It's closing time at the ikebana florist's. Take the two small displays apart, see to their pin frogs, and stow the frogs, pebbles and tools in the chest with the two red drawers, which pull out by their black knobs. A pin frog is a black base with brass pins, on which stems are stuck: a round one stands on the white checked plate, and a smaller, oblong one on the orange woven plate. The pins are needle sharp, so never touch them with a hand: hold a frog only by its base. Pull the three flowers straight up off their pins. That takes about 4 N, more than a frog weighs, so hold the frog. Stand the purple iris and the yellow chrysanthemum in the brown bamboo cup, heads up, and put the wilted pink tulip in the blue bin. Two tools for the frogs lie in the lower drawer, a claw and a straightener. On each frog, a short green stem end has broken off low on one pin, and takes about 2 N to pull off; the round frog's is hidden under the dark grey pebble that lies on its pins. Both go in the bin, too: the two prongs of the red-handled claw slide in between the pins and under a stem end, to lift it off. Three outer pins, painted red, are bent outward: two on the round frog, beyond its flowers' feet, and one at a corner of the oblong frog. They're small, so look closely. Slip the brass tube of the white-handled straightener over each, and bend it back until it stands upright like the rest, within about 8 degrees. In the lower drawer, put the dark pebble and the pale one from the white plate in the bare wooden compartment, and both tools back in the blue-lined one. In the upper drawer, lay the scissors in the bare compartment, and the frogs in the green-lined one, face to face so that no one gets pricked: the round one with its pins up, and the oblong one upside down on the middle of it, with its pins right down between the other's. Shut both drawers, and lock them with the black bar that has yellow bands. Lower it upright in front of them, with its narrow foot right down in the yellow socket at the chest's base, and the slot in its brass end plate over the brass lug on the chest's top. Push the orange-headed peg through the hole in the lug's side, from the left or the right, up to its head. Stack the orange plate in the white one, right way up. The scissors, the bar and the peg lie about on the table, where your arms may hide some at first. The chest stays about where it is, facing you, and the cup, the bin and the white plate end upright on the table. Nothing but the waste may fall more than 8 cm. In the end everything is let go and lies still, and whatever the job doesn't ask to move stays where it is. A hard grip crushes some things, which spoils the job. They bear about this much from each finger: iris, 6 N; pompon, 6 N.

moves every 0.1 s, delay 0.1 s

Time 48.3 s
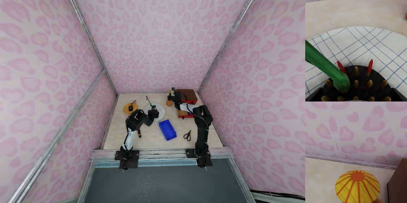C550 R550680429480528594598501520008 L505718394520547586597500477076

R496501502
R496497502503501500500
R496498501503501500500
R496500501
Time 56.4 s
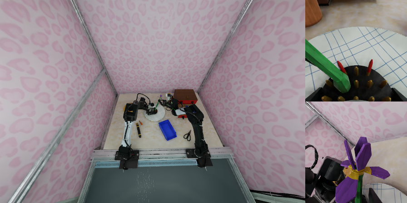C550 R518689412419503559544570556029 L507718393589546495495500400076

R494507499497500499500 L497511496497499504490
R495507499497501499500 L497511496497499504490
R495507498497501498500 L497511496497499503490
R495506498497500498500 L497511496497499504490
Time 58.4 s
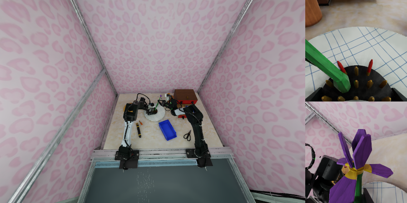C550 R516691412420505559545571554015 L507718393589546495495500400076

R500500500500499500508 L497511496497499504490
R500501500499499500508 L497511496497499504490
R500501499499499500496 L497511496497499503490
R500501500499500500492 L497511496497499503490
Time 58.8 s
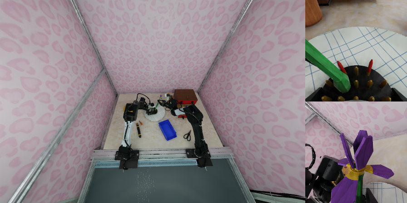C550 R516691412420505559545571555020 L507718393589546495495500400076

L497511496497499504490
L497511496497499504490
L497511496497499504490
L497511496497499503490
L497511496497499503490
L497511496497499504490
L497511496497499504490
L497511496497499504490
L497511496497499503490
L497511496497499504490
L497511496497499504490
L497511496497499504490
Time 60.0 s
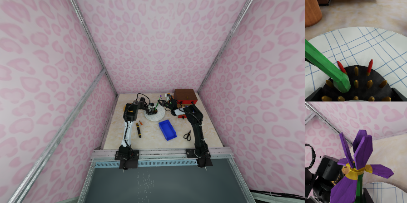C550 R516691412420505559545571555015 L507718393589546495495500400076

L497511496497499504490
R500500500500500500510 L497511496497499503490
R500499500500500500510 L497511496497499504490
R500499500500500500496 L496511496497499504490
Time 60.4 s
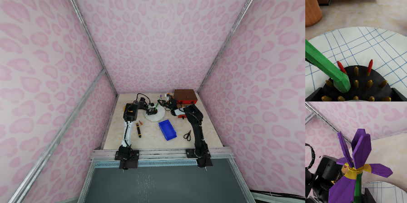C550 R516691412420506559545571554021 L507718393589546495495500400076

R500499500500500500491 L497511496497499504490
R500499500500500500494 L497511496497499504490
L497511496497499504490
L496511496497499504490
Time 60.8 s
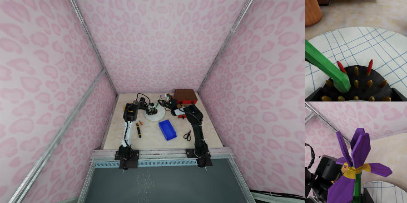C550 R516691412420506559545571554015 L507718393589546495495500400076

L496511496497499503490
L497511496497499504490
L497511496497499504490
L497511496497499504490
L497511496497499504490
L497511496497499504490
L497511496497499504490
L496511496497499504490
L497511496497499504490
R500499500501500500493 L497511496497499504490
R500499500501500500493 L497511496497499503490
L496511496497499504490
L497511496497499504490
L497511496497499504490
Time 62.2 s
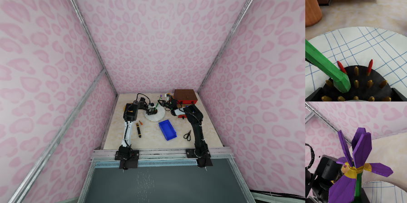C550 R516691412420506559545571554008 L507718393589546495495500400076

L497511496497499503490
L496511496497499504490
L497511496497499504490
L497511496497499504490
L497511496497499504490
R500492500503500501500 L497511496497499504490
R500485500505500502500 L497511496497499504490
R500479500507500503500 L497511496497499504490
R500474501509500504500 L496511496497499504490
R499469501510499505500 L496511496497499504490
R499465501511500505500 L497511496497499504490
R500460501511500505500 L497511496497499504490
R500455502512500506500 L497511496497499504490
R500449501513500506500 L497511496497499504490
R500444501514500507500 L497511496497499504490
R500444502514500507500 L496511496497499504490
R500444502513500507500 L496511496497499504490
R500445502513500507500 L497511496497499504490
R500445502513500507500 L497511496497499504490
R500446502513500507500 L497511496497499504490
R500447502513500507500 L496511496497499504490
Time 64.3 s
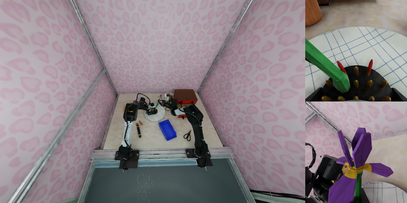C550 R516690412419505559545570555008 L507718393589546495495500400076

R500451502512500506500 L496511496497499504490
R500473501507500503500 L497511496498499504490
R500512501 L497511496497499504490
R499537502491500496500 L497511496497499504490
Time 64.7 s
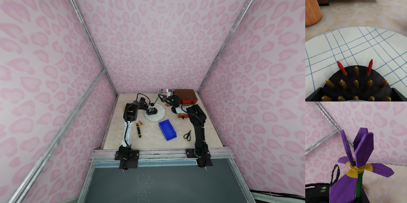C550 R516667412420485558538562569008 L507718393589546495495500400076

R499540502490500496500 L496511496497499504490
R499538502490500496500 L497511496497499504490
R499532501491500496500 L497511496497499504490
R500520500494500497500 L497511496497499504490
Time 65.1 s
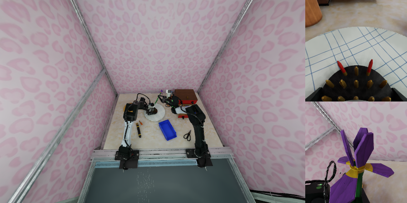C550 R515673413419490558540564566008 L507718393589546495495500400076

R500506500 L496511496497499504490
L496511496497499504490
L497511496497499504490
R500498500 L497511496497499504490
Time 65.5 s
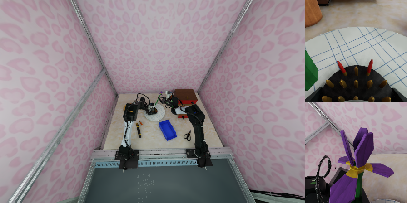C550 R515677413419494559541567563008 L507718393589546495495500400076

R500498500 L497511496497499504490
R500498500 L497511496497499504490
R500498500 L497511496497499504490
R500497500 L496511496497499504490
R500497500 L496511496497499504490
R500498500 L497511496497499504490
R500498500 L497511496497499504490
R506495496503503497500 L498505498499500502490
R512493492505506494500 L499499501501500500490
R520488486506509490500 L499497501
R526474484508510489500 L500495500
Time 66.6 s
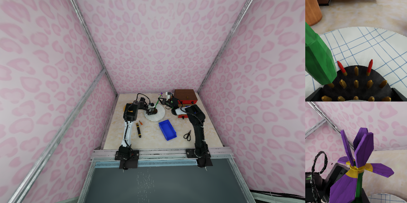C550 R517681411420499560545565561008 L507718393589546495495500400076

R533460487512512487500 L500495500
R537457491513513485500 L500495500
R531470497509511488500 L500495500
R532476502508512488500 L500495500
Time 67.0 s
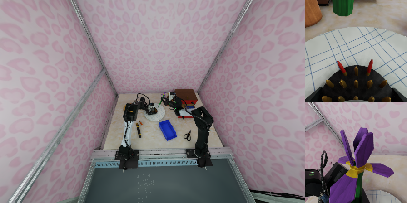C550 R525671405426501567557553563008 L507718393589546495495500400076

R533479504507512487500 L500495500
R532481504505511487500 L500496500
R535471506508512487500 L500496501
R536467507509512487500 L500496501
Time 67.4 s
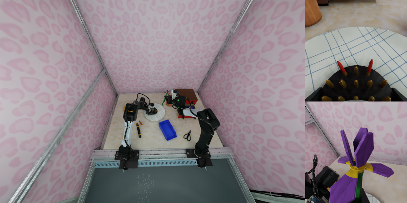C550 R534666407433504574569541560008 L507718393589546495494500400076

R531470507509511488500 L500496501
R533466509510512488500 L500496501
R534461512511513488500 L500496501
R530460511511511490500 L500496501
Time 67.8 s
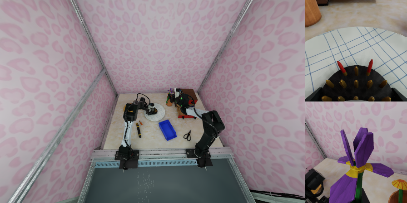C550 R543661409441507581579528555008 L507718393589546495494500400076

R529456514513512490500 L500496501
R525459514513511491500 L500496501
R523461514512511491500 L501496501
R518468510509509494500 L501496501
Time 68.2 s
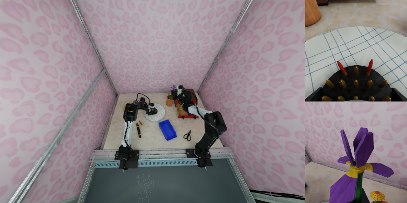C550 R550653413450504586586514549008 L507718393589546495494500400076

R511476512508507495500 L500496502
R506482513506506497500 L500497502
R503484515506505497500 L500497502
R501490515505505498500 L501497502
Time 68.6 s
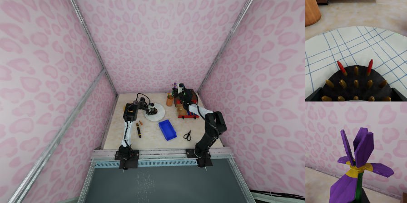C550 R552648416455501589589506545008 L507718393588547495494499400076

R500494514504504498500 L501497502
R500493513504504498500 L501497502
R499488512505503499500 L500497502
R498486512505503499500 L500497502
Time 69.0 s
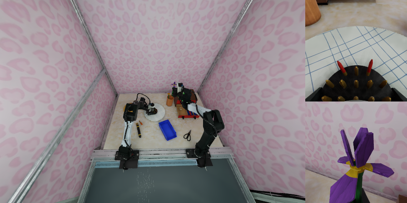C550 R553650420458502591591503542008 L507718393588547495494499400076

R497487509505503500500 L501497501
R497488506504502500500 L501497501
R497489504504501501500 L501497501
R498487503504501501500 L501497501
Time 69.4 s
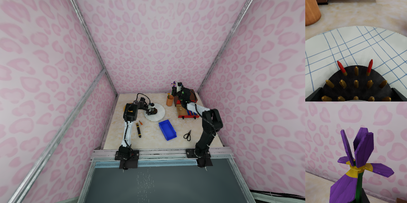C550 R553650422459501591591501541008 L507718393588547495494500400076

R498487503504501501500 L501497501
R499486503504501502500 L501498501
R498488502503501502500 L500498501
R499492501 L501497501
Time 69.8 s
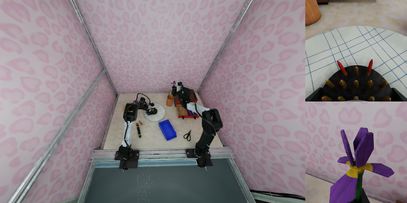C550 R552648423460500592592500540008 L507718393588547495494500400076

R499496500 L501498500
L501498500
L500498501
L500498501
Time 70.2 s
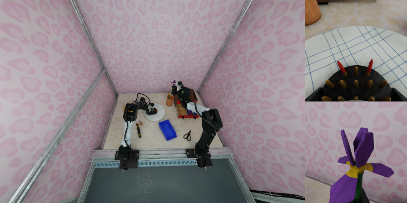C550 R552646423460498592592500540008 L507718393588547495494499400076

L501498500
L501498500
L501498500
L500498501
L501498500
L501498500
L501498500
hold
hold
L500498501
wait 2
L501498500
hold
R503507501503504501500
R506514502506509502500
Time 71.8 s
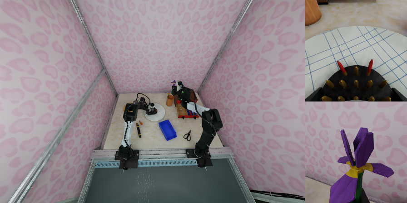C550 R552646423461497592592500539008 L507718393588547495495499400076

R507530502504510501500
R507546501499511500500
R507549501496510499500
R506547501494510498500
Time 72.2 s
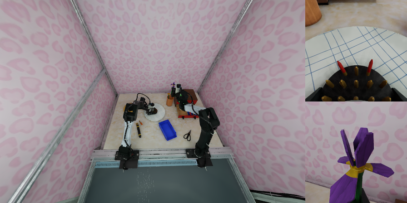C550 R552655424468495595595501532008 L507718393588547495494500400076

R504545501492510498500
R504540500491509497500
R502537499491508497500
R500537499490507498500
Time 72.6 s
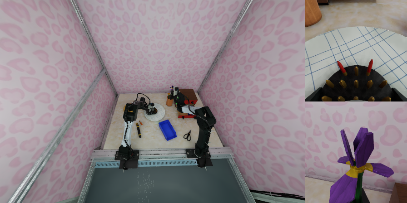C550 R552665425475501597597501525008 L507718393588547495494500400076

R500535499492505498500
R500533499493503498500
R502528498495502498500
R503524498496502499500
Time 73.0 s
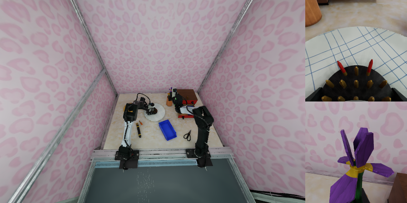C550 R550672425479506598598501521008 L507718393588547495494500400076

R503522497497501499500
R503522496
R503520496
R503519496
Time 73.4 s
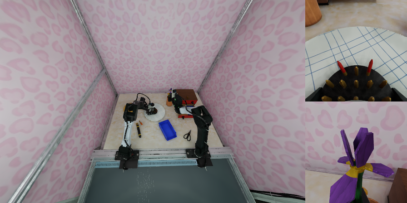C550 R550676426480507598598501520008 L507718393588547495494500400076

R503519496
R503520496
R504521496497501499500
R504518496497501499500
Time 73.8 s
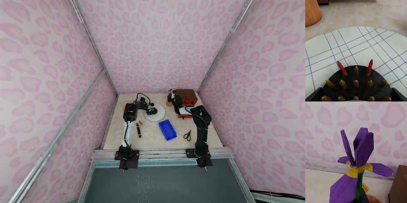C550 R550678426480507598598501520008 L507718393588547495494500400076

R504514495497501499500
R503512495
R503512495497500499500
R503512495
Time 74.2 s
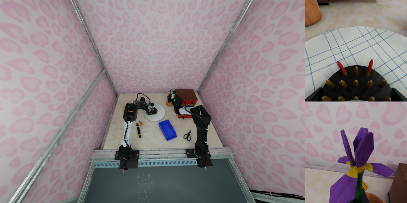C550 R550679426480508598598500520008 L507718393588547495494500400076

R503512495
R503510496
R502504498
hold
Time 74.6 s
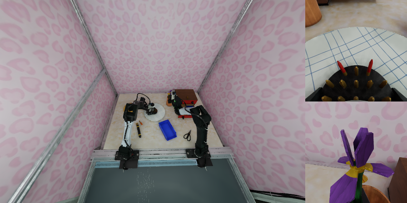C550 R551682425480510597598500520008 L507718393588547495494500400076

hold
hold
R501499500500500500528 L500502500
R500498500500500500528 L500504500
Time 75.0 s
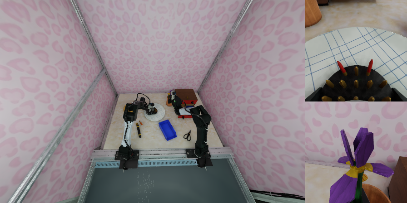C550 R551682424480511597598500520014 L507718393588547495494500400076

R500498500500500500515 L500504499499500500519
L499504497498500500519
R501497495 L495501495497501501514
R502495490501500500500 L489501494497501503500
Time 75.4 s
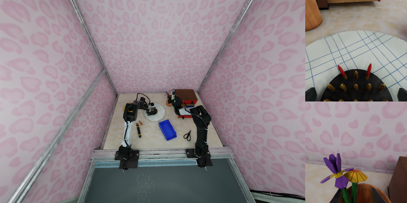C550 R551683424480511597598500520035 L508716393590544495494501400093

R503494485 L482498494496501504500
R503485484503500501500 L476493496496500504500
R502479485504501502500 L471486507499497504500
R501478485505501502500 L469483515502494504500
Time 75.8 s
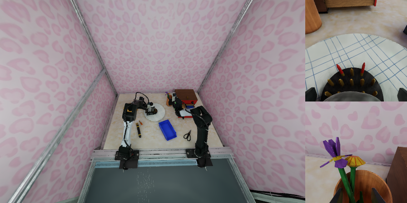C550 R552686420480514597598499520035 L504713392590543493493500400093

R500481489504501502500 L476489514501495504500
R501483488504501501500 L477493511499489505500
R502483487503501501500 L477497508497483505500
R502485484503501501500 L471497504495477505500
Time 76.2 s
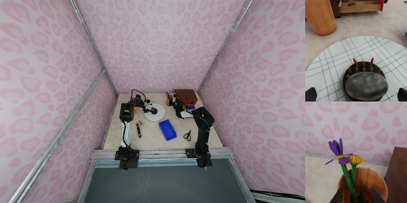C550 R553684416480513597598500520035 L497705395591542501500503400093

R501485484502502501500 L466495510497473506500
R500491485499504500500 L462498515497470507500
R500497485496505500500 L461501516497469508500
R494503484490508499500 L460506516496468508476
